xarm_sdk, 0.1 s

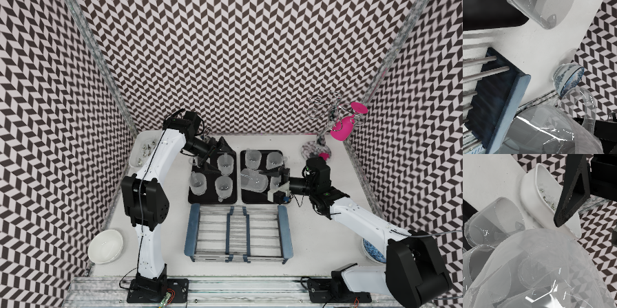R 296 -53 227, 27 93 -23, 57 4 82, 67. L 376 79 240, -10 -81 -58, 36 -58 73, 91. Camera -112 52 887, 63 0 -78, 0 -100 0
right.set_servo_cartesian([296.4, -52.6, 227.1, 105.9, -31.6, 155.3])
right.set_gripper_position(625)
left.set_servo_cartesian([376.0, 79.0, 239.6, 128.6, 20.5, 8.7])
left.set_gripper_position(848)

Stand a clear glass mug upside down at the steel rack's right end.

right.set_servo_cartesian([278.2, -57.3, 226.4, 118.8, -30.7, 149.7])
right.set_gripper_position(239)
left.set_servo_cartesian([366.5, 87.9, 223.8, 139.2, 12.1, 7.5])
left.set_gripper_position(850)
